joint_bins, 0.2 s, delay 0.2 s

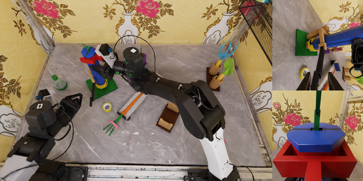R joints 40 131 94 34 -34 -4, 422 184 227, 26 96 -4, 96 -26 5, 48. L joints -9 41 20 -5 4 -58, 282 249 167, 87 -21 -44, 25 -58 78, 30. Camera 10 -9 726, 49 3 -87, 2 -100 -2

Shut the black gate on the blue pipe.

128 128 128 128 128 128 15 128 128 128 128 128 128 75
